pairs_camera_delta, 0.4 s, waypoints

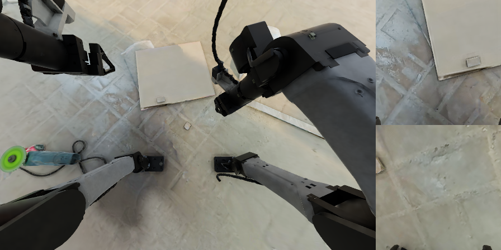R 138 -72 391, -8 12 99, 85 -51 13, 64. L -256 -157 286, 1 -24 97, 100 3 -1, 93. Camera 550, 0 -24 -97

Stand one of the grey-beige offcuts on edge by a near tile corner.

R: position x=-108 y=+61 z=+91 rotation rx=-10.5 ry=+4.1 rz=-26.6 grip=-1
